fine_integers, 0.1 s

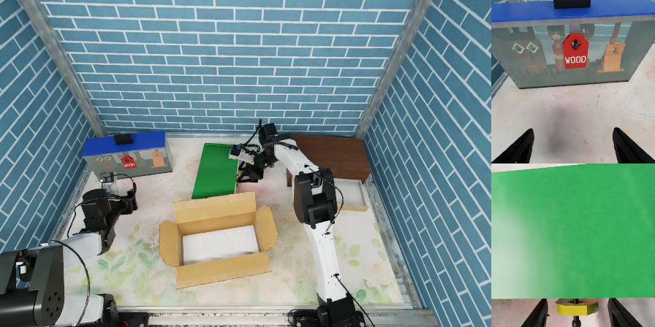R 484 -54 69, 1 69 -72, 99 -10 -8, 55. L 378 348 105, 90 10 -41, 11 -99 0, 75. Camera -132 -48 875, 64 -2 -77, -1 -100 2
48403,-5383,6910,-18749,-16469,-6696,5475,37783,34839,10484,-25869,-1436,-16652,7535

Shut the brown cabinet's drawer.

48312,-5499,6778,-18886,-16498,-6595,5504,37806,34840,10505,-25868,-1430,-16656,7560
